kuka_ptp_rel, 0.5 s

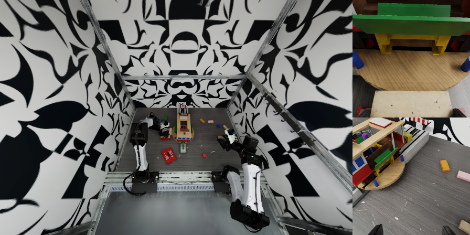R joints -22 34 41 -48 -46 -32, 214 -260 241, 75 47 -46, 53 -85 0, 54. L joints -2 123 80 -44 61 87, 380 143 71, -3 -87 -48, -100 3 2, 74. Camera -116 79 904, 62 -1 -78, -1 -100 1

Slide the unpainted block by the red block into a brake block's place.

R: GRIP(54.7)
L: PTP_REL {A1 -4.67, A2 -0.32, A3 -4.15, A4 15.25, A5 1.64, A6 -12.21}
L: GRIP(32.9)
